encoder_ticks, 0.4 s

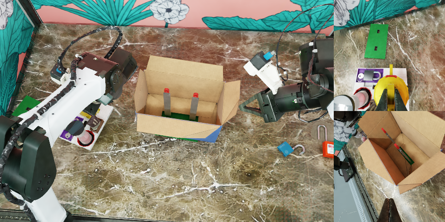R joints 7 89 84 -70 -45 -25, 301 -151 251, 11 72 -68, 65 -57 -50, 0. L joints -22 107 85 -72 -43 -94, 353 288 153, 21 65 -73, 95 -32 -1, 9. Camera -3 3 873, 41 5 -91, 6 -100 -2
2126,3058,3007,1255,1539,1763,0,1802,3262,3015,1233,1561,977,9

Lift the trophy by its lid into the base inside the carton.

2126,3058,3007,1255,1539,1763,0,1803,3244,3021,1213,1535,978,0
